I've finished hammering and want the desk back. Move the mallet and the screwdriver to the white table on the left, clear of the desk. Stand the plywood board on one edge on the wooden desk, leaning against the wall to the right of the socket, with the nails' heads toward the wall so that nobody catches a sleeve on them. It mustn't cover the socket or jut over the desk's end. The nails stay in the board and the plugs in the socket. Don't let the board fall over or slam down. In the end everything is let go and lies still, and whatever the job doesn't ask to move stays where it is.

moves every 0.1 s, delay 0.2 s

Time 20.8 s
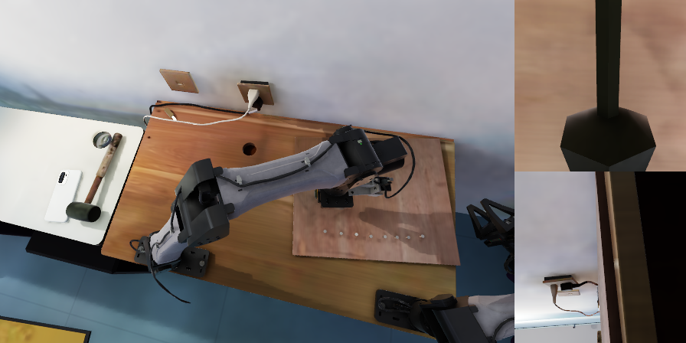C571 R616674281449505586494599491050 L526663286499600497497497400024

L498488501
L500490501
L501495501
hold
L500502500
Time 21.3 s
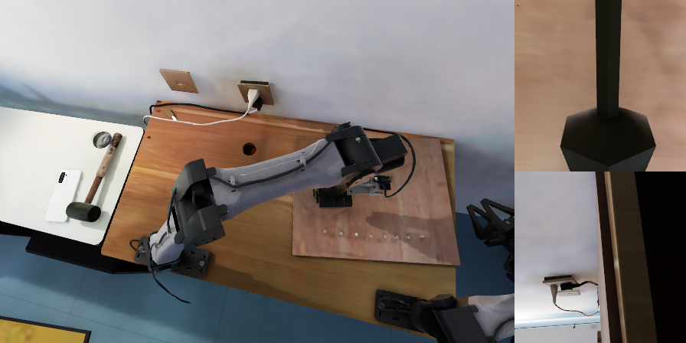C571 R616674281449505586494599491050 L525659285500600498499498400024

L500503500
L500503500
L500502500
L500502500
L500502500
L500502500
L500502500
L500502500
L484501504500494500490
L469500507500487500490
L446496513500477499490
L437489521502470496490
L430488524503465495490
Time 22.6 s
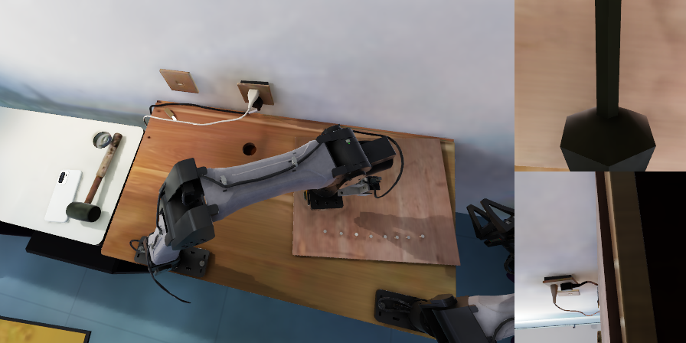C571 R616674281449505586494599491050 L514661286496600496508496400025

L431490524503464495490
L431495523502464496490
L429497522502464498490
L428498521501464498490
L427497520501465499490
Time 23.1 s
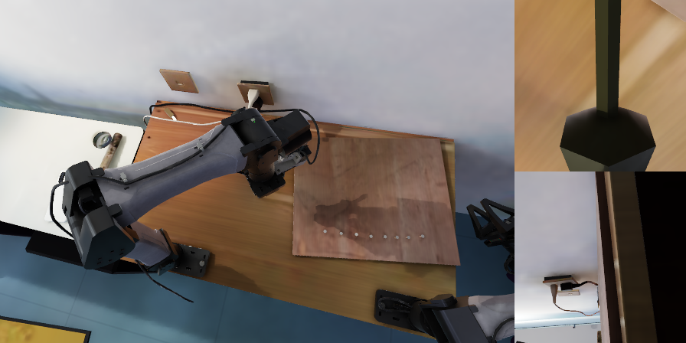C571 R616674281449505586494599491050 L480656296500600498553498415025

L426498520501465499490
L424499518500466500490
L421501516499466501490
L421501514498467501490
L421503512497467501490
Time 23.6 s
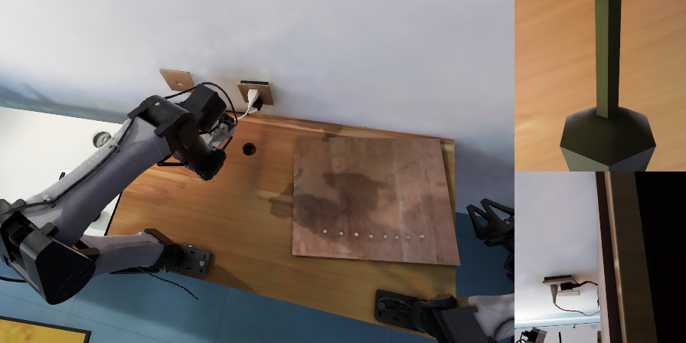C571 R616674281449505586494599491050 L446653306503600502589498454025

L421505511496469501490
L422507510496469500490
L423508513496469500490
L423510518497469499490
L422509524498468499490
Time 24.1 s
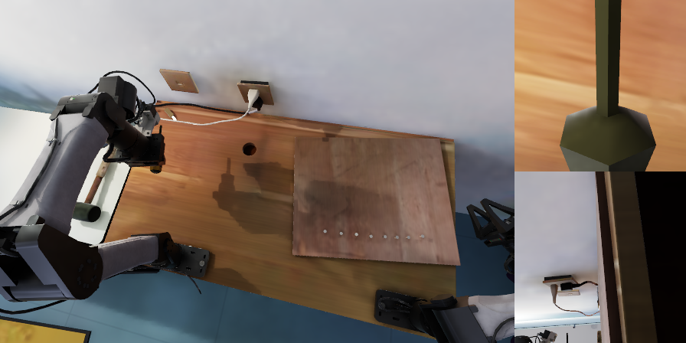C571 R616674281449505586494599491050 L409654310502600502600498509025

L421509526500467500490
L420510528501466500490
L419511527501464500490
L417512526501462500490
L418513525500460500490
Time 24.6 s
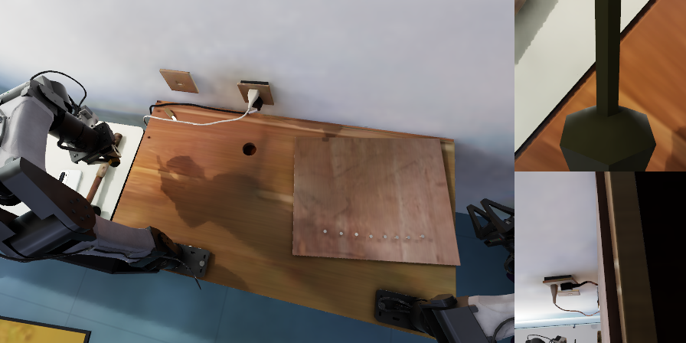C571 R616674281449505586494599491050 L375656316501600501584498554025

L419514522499459499490
L430519517498463497490
L441525511497466496490
L463546503496475495490
L479564500495483494490
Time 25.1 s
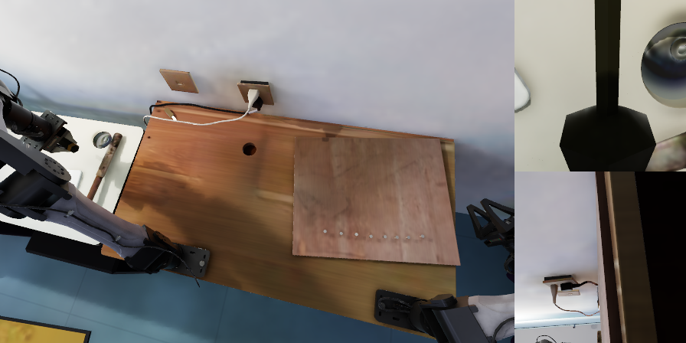C571 R616674281449505586494599491050 L340658325496600506548497588025

L491568499496491495490
L493565502498495497490
L494554502499497499490
L492544504
L493533504
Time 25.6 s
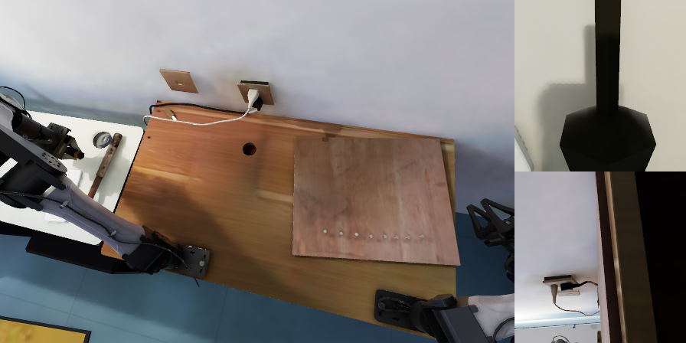C571 R616674281449505586494599491050 L337676324500600501536499593025

L495527502
L497520500498499498520
L499515498498499497520
L499515497498499497517
L499515498498499497500
